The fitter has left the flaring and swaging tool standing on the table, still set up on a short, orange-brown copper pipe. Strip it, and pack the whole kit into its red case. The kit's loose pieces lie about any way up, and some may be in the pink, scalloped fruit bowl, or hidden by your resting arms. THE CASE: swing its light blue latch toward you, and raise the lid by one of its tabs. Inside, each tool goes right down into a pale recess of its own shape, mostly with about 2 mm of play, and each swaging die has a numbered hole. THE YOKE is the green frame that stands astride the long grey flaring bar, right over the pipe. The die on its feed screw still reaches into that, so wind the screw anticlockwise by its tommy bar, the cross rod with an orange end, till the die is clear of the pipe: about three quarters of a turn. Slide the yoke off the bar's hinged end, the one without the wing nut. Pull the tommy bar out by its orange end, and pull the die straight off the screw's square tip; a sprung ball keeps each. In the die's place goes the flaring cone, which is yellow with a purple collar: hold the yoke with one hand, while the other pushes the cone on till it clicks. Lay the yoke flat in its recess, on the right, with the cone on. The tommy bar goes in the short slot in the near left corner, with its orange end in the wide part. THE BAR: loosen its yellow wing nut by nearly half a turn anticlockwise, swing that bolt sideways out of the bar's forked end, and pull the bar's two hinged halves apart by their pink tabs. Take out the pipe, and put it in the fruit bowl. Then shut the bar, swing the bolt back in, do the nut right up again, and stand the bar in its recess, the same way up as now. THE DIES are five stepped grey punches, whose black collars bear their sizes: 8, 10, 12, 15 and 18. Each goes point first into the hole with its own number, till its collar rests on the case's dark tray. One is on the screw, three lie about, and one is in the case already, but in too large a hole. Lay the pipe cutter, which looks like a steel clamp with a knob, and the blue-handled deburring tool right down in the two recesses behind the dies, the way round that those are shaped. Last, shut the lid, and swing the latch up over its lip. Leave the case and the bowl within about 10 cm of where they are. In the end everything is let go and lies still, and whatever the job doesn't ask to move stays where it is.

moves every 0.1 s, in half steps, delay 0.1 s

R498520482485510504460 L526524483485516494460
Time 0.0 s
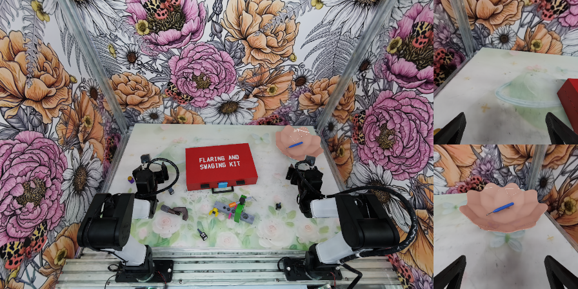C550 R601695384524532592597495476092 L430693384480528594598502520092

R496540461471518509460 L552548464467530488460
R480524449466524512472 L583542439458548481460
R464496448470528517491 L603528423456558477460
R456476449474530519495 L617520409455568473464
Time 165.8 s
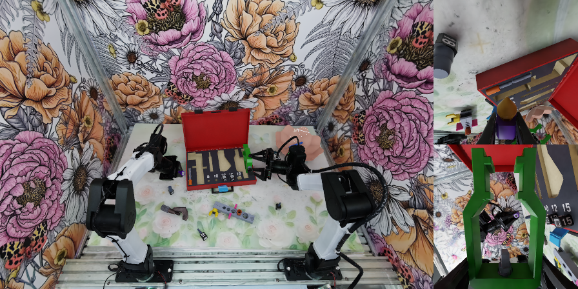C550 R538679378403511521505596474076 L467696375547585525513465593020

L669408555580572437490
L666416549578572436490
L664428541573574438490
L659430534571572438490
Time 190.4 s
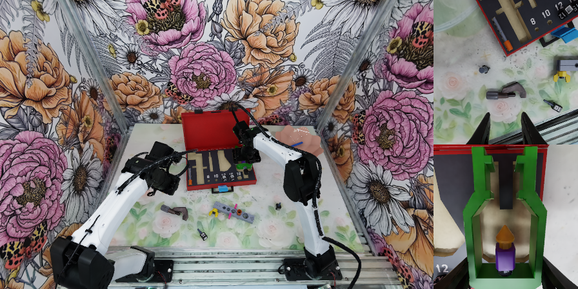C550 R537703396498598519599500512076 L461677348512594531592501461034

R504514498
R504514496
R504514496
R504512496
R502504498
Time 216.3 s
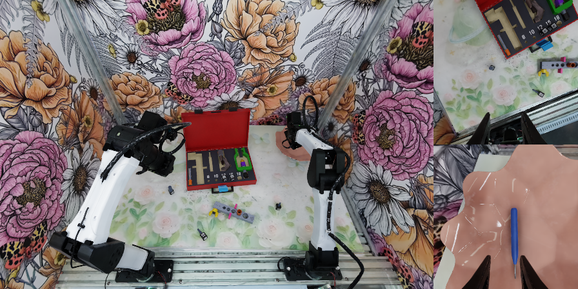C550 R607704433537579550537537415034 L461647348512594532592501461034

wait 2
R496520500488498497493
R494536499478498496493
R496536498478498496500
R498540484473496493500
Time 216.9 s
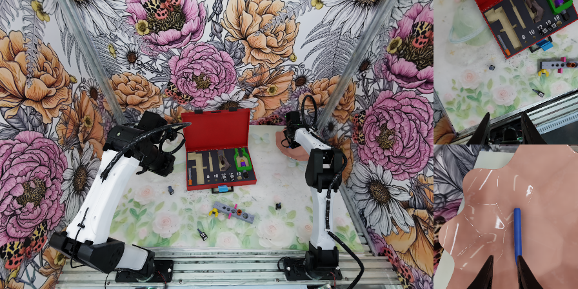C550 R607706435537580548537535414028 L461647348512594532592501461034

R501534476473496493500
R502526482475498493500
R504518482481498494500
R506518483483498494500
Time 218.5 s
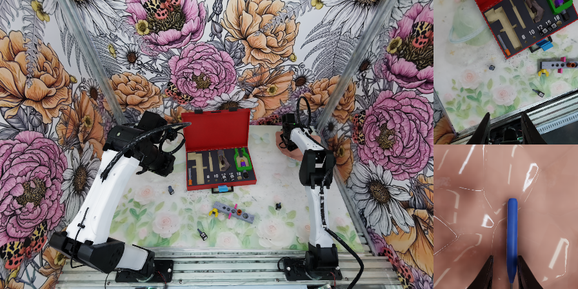C550 R606715435537585538540522411028 L461647348512594532592501461034

R509502491
R507502493
R505502494
R500498496
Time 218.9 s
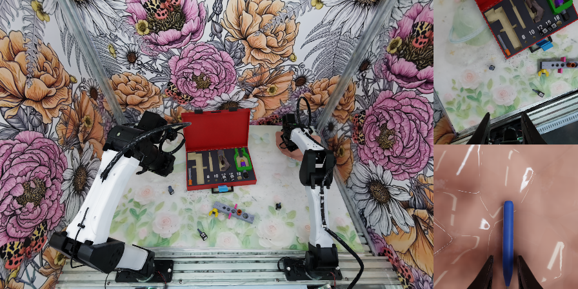C550 R607715435538585537540521411028 L461647348512594532592501461034

hold
R498498500500500500473
R498496502500500500473
R498494502502500500491
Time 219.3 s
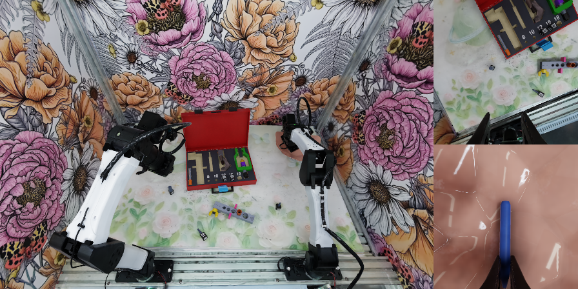C550 R608716434539585536540519410011 L461647348512594532592501461034

R498494502502500500491
R500494502502500500491
R500496502
R500496502
R500494502
R500494502
R500496502
R500496502
R500496502
R500496502
R498496502
R500496502
R500496502
R500496502
R498496502
R498496502
R500496502
R500496502
R500496502
R500496502
R500496502
R500496502
R500496502
R500496502
R498496502
R500496502
R500496502
R498480498498498502490
R494462495496494502490
R473420489496480504490
R454386483498468504490
R437360471498456504490
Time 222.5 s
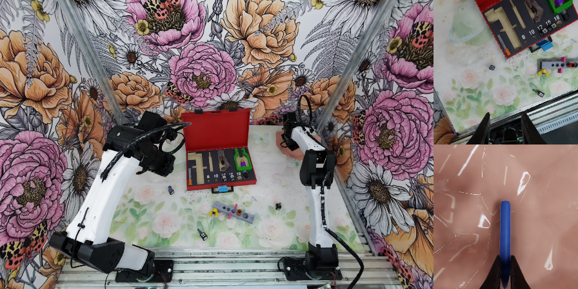C550 R607711433537586536542519411011 L461647348512594532592501461034

R424352461498448504490
R410364464498438504490
R405380469498434504490
R394398476502424500490
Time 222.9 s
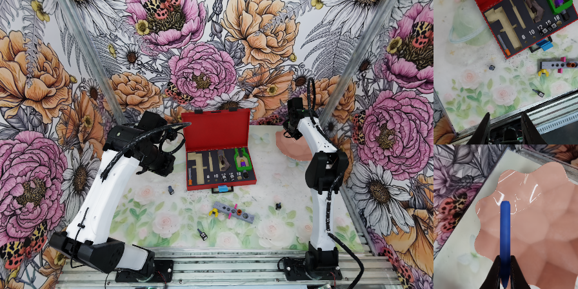C550 R598683430526583549561525425011 L461647348512594532592501461034

R381398481510414499490
R365422467517402496490
R352446455521394494490
R346476452527388491490
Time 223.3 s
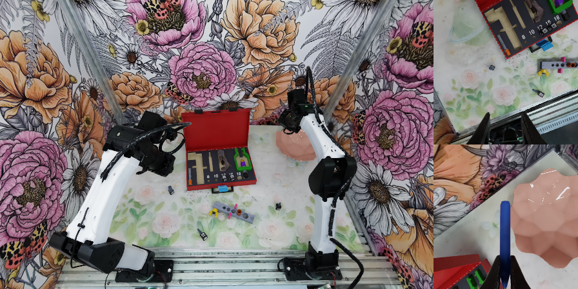C550 R582668425505581559585527455011 L461647348512594532592501461034

R341486462535386492490
R341490466543386491490
R339484466549386490490
R341476466559388491490
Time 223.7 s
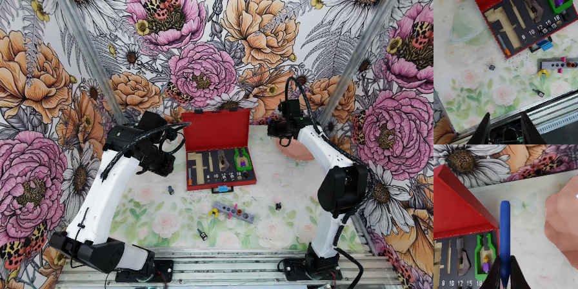C550 R562668414476575562597525507011 L461647348512594532592501461034

R341468462565390491490
R346466458571392494490
R346466454573394494490
R349468451577396497490
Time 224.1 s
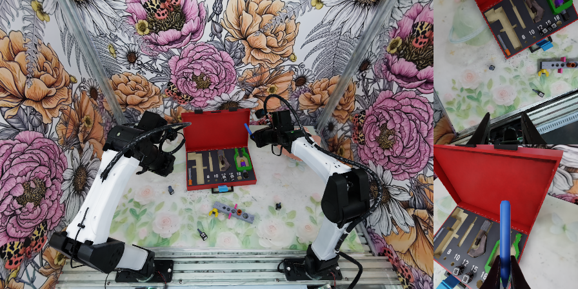C550 R540668406448562559580512559011 L461647348512594532592501461034

R349470447581398499490
R351470443584402502490 L496500504500498502500
R354472441586404504490 L493500505502498502500
R356482439590408508490 L502508520501500510500
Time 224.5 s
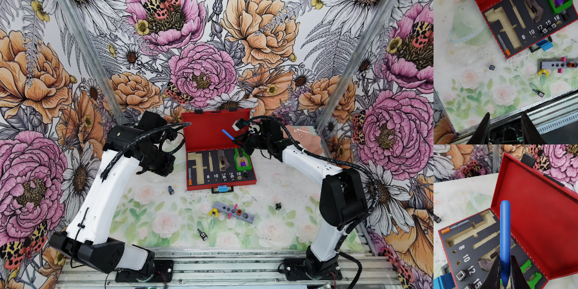C550 R520665398424545547544483588011 L461647348512594532592501461034

R358498440590410508490 L512518536498504518500
R362530438589414510490 L534536572497510526500
R364546438589416512490 L553550601497514530500
R370572437587420516490 L558568611499512528500
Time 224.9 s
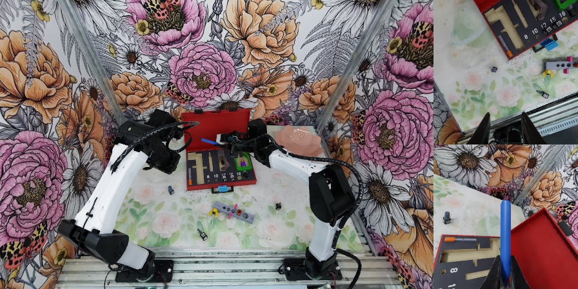C550 R499664390407527526508446584011 L464650354506595529590508457034

R374588435584424520490 L556578613503510525500
R382602442578432521490 L527586582504506517500
R385610447570438520490 L506592557505502511500
R424574463551456516490 L491586529501500508500
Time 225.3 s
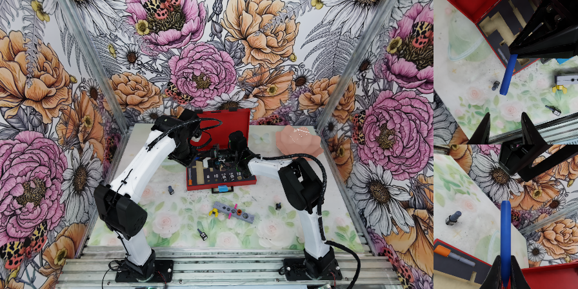C550 R480679382401516500487420559011 L472664368497597526586516452034

R461540475531470512490 L488574519499500506500
R488510485517482508490 L490536521
R493502491511488507490 L492516517
R495512493506490505490 L494502513
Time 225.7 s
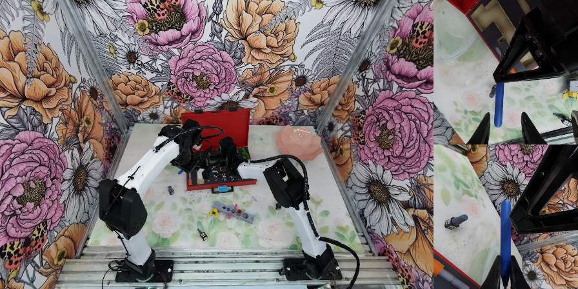C550 R473685378401513490484411543011 L471675369494597523585517451034

R497520494502492502490 L495502507
R496522496500492500490 L494504503
R498524498 L492504501
R500520498 L492504501
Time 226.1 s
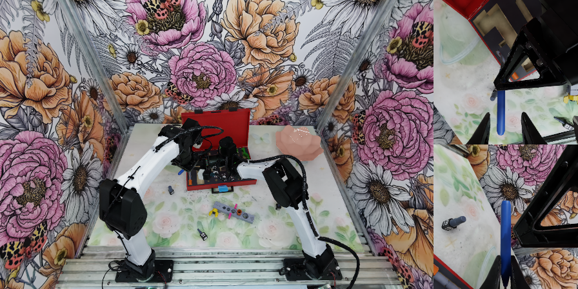C550 R472685378401511487485409540011 L471675370495597525585517451034

R500510500 L494502499
hold
hold
L498512502
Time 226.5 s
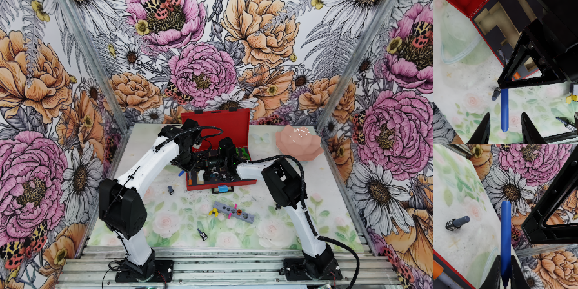C550 R472686377402511485484410540011 L470676371494597525585518451034

L496522504
R500504500 L496528504500500502500
L497522506
L501516508
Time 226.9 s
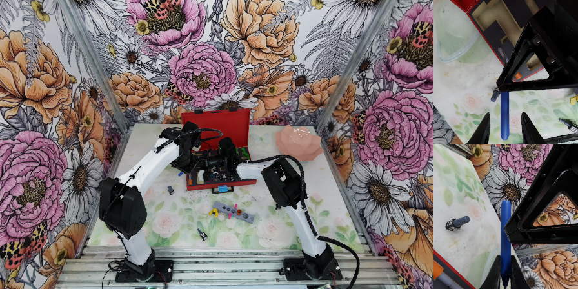C550 R472686377402511485484410540011 L469680370492597523585519451034

L501512508
L499512508504498500500
L497512508
L497512508
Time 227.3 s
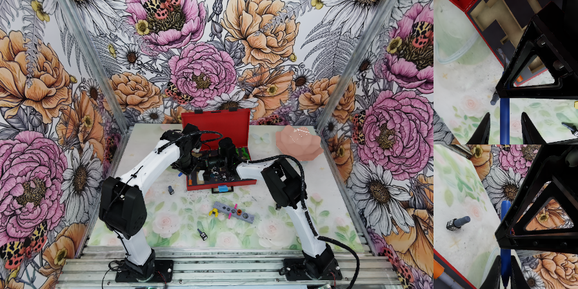C550 R472686377402511485483410540011 L469682371492597524585519451034

L499508506
L502502504
hold
hold
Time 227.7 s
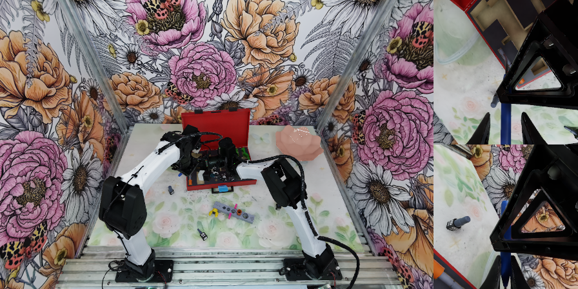C550 R472686377402511485483410540011 L469684371491596525585520452034

L502498500500500500466
L502498500500500500466
L502498500500500500488
L502498500500500500490
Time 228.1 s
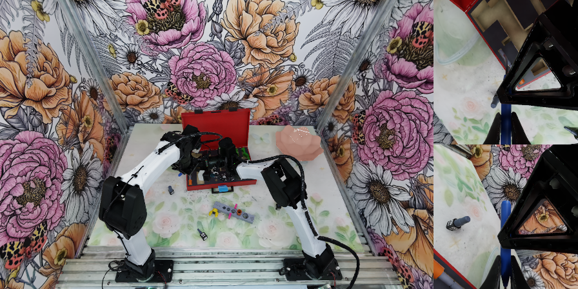C550 R472686377402511485483410540011 L469684372492596525585520452011

L500500500500500500490
L500498500500500500490
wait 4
R500500500498500500518
R500500500498500500518
R500500500498500500514
hold
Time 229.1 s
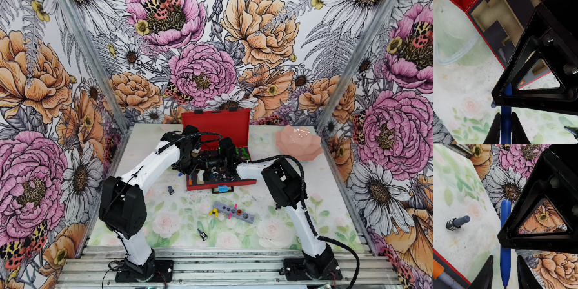C550 R472686378402511486484410540027 L469684372492596525585520452011

hold
hold
R500500498
R502500496502498500500
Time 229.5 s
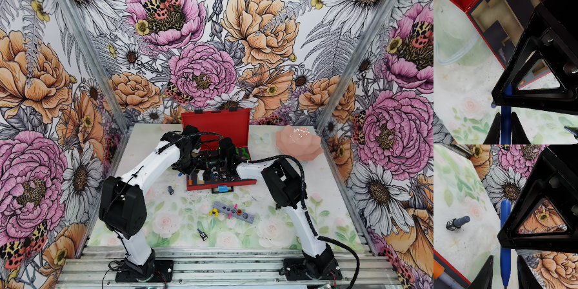C550 R472686378402511486484410541028 L469684372492596525585520452011

R520500502500500500500
R537500508496502498500
R573502512483514492500 L503500506502496498490
R601494512471524487500 L505498513506494497490
R620486493452540476500 L518504534513482491490
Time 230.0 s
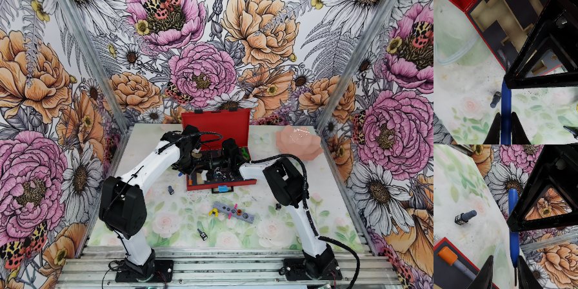C550 R478690379402514489482414547028 L469684372492597525585520452011

R619470479441550471500 L534512556520472486490
R617458463435558468500 L557532581527458479490
R616462457431562468500 L575554599527448475490
R626478456425570465500 L586568608527440473490
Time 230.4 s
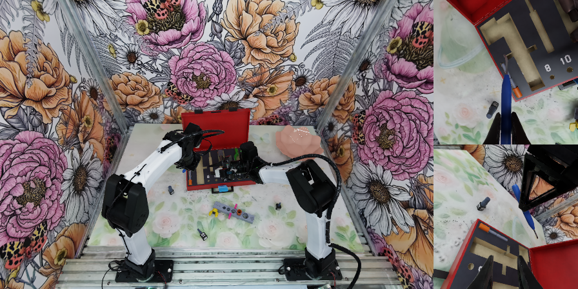C550 R498689375405529507486435575028 L473685378494594532592518465011

R634496455420574463500 L590566615531436471490
R644504452420580463500 L588560613533438472490
R647506444420582463500 L586556608533442472490
R650508439422584463500 L566558576525456479490
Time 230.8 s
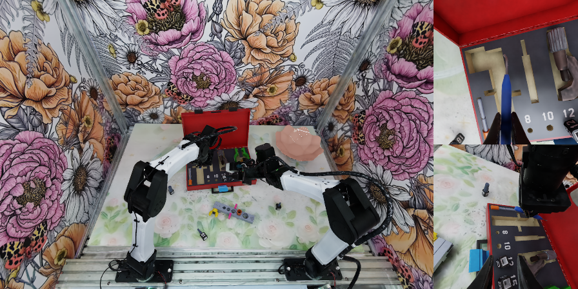C550 R518684368417550526509466594028 L487696393494591541599510493011

R652508435424586461500 L547562546516468486490
R657508431428588462500 L524550521509478493490
R657502429432590460500 L515540512506486497490
R659488433440592461500 L507530509504490498490
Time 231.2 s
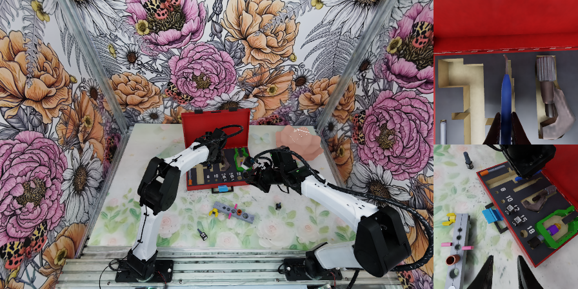C550 R539683360442574535545494589028 L494703400494588547600502508011

R659478433446594460500 L504528504502494500490
R649472442456588465500 L500530502
R637466449465582468500 L500530500
R593472460478556477500 L500532498
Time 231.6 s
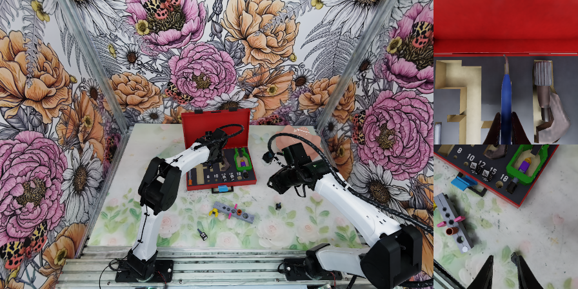C550 R560679354473590534580502560028 L495703401495587549599500510011

R554480468487532486500 L500532498
R527488477495514493500 L498530498
R514486483500506498500 L498520496
R507484491 L498508498
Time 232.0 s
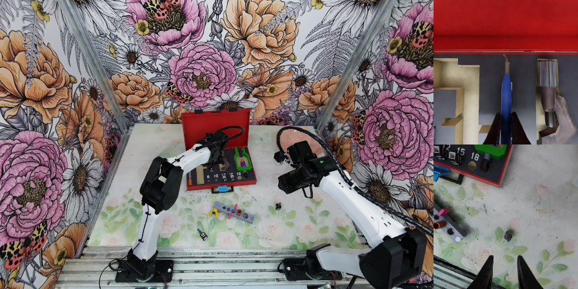C550 R569678351486595529590500544028 L495706401493587548599502511011

R505482493
R502484496
R500488498
R500494500
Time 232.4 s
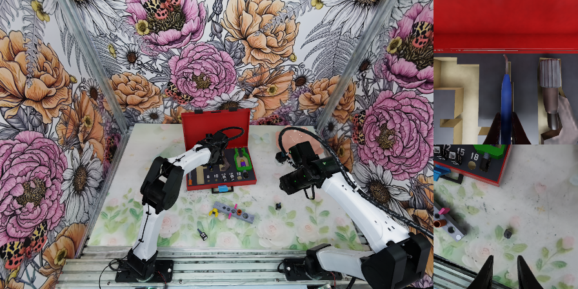C550 R569677350486594530590500543028 L495707401493587548599502511011

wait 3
L502504496
L505508494
L505508494
L504508496
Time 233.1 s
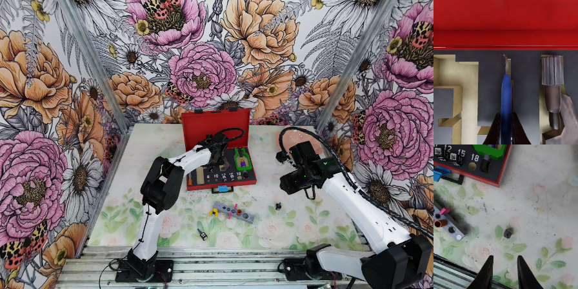C550 R569676350486594531590500543028 L495708400492588548599503511011

L504508496
L504506498
hold
L504496502
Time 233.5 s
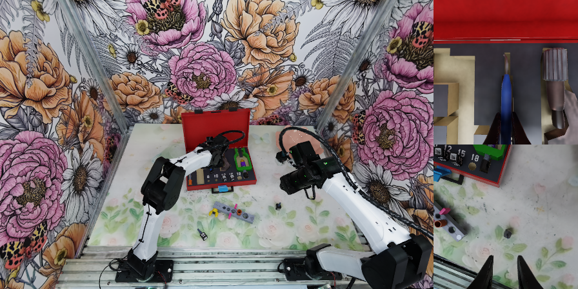C550 R569676350486594531590500543028 L496710399492588547599503511011

L502496504
L500496504
hold
hold
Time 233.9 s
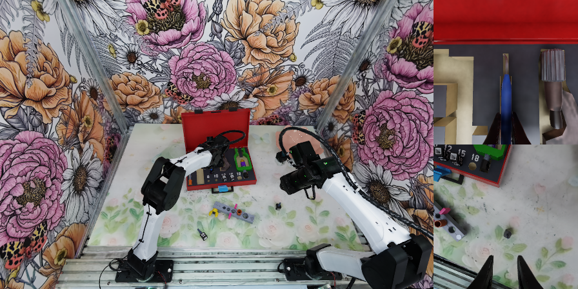C550 R569676350486594531590500543028 L496710399493587548599502511011

hold
L500500502
L500502500
L500506500
L498508500
L498508500
L498506500
L498504500
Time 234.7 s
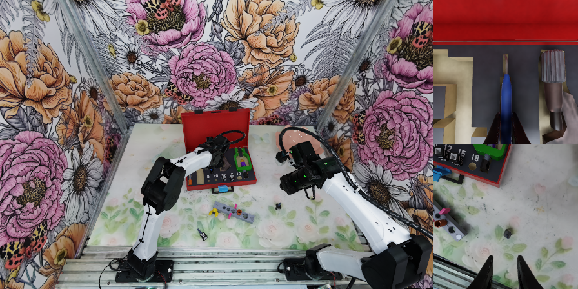C550 R569676350486594531590500543028 L496710399493587548599502511011

L498504498
L498504498
L498504498
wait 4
L498502502
L496504504
L496504504
L498506502
L498506502
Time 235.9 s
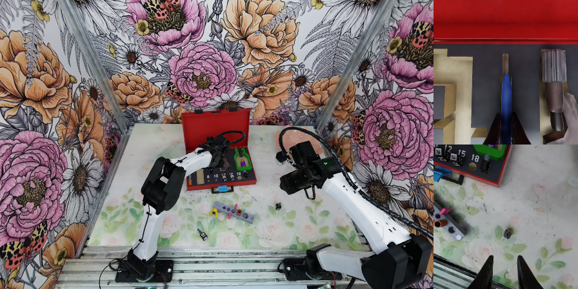C550 R569676350486594531590499543028 L496710399493587548599502511011

L498504502
L498504502
L498504502
L498504502
L498504500
L498504500
L498504500
L498504500
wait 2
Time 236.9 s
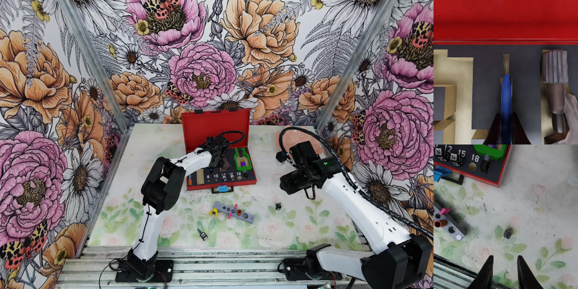C550 R569676350486594531590499543028 L496711399493587549599502511011

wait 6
L500502500498498500514
L500502500498498500512
L500502500498498500510
hold
hold
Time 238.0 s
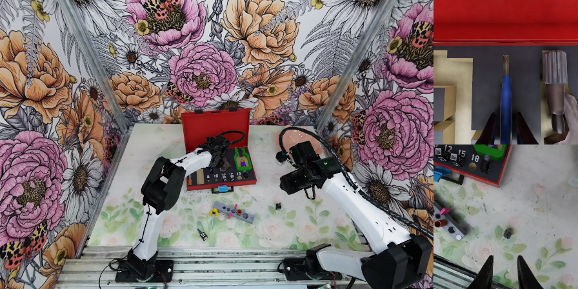C550 R569676350486594531590499543028 L496711399493587549599502511022

hold
L499504494496498502500
L495506489
L493486489498496504500
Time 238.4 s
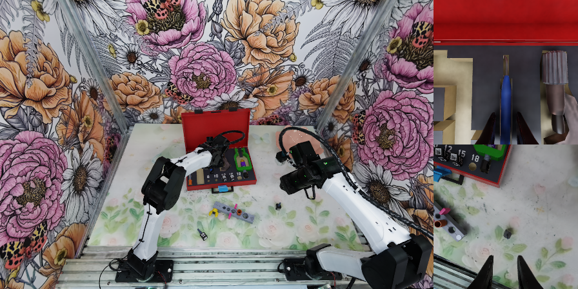C550 R569676350486594531590499543028 L496711399493587548599502511022

L491468487500494504500
L475436473507482507500
L460406461517470508500
L429398432527454511518
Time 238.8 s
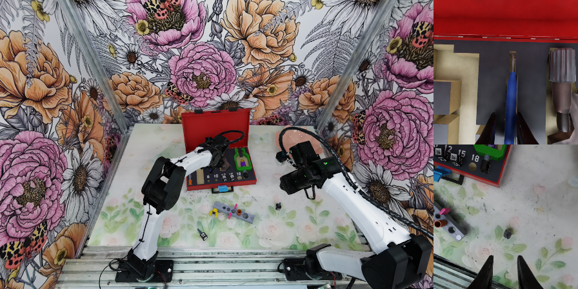C550 R569676350486594531590499543028 L494710398489588546599503516022

L400394406533442514518
L391410397539434514510
L391424399543430513500
L391448399543430513500
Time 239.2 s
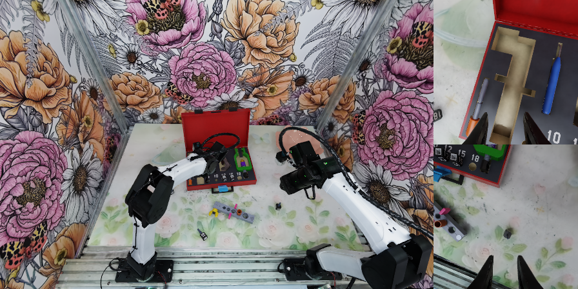C550 R569676350486594531590499543028 L481701382471582549591508541039

L387464397543430515500
L396476408543434511500
L409484417543440509500
L420498445535456508500
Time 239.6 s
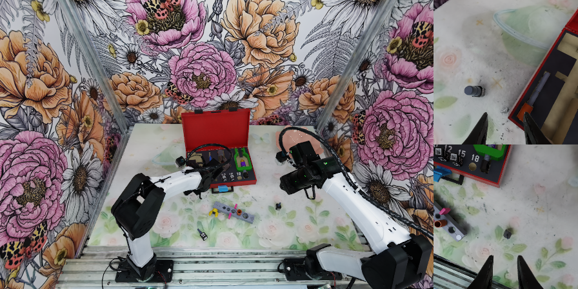C550 R569676350486594531590499543028 L466702366449573546572508569039

L428506464525468509500
L451494486519482506500
L474480501518490504500
L489472507518496502500
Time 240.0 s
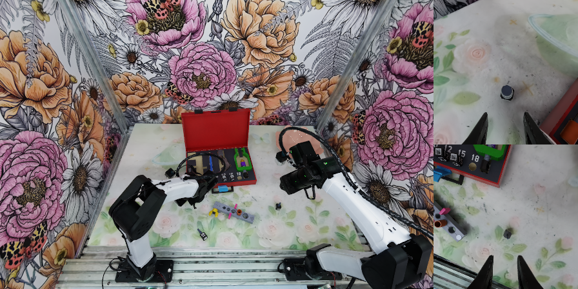C550 R569676350486594531590499543028 L457706359439568541560506580039

L491474505514500504500
L492474503512500503500
L492476501510500503500
L494476501510500503500
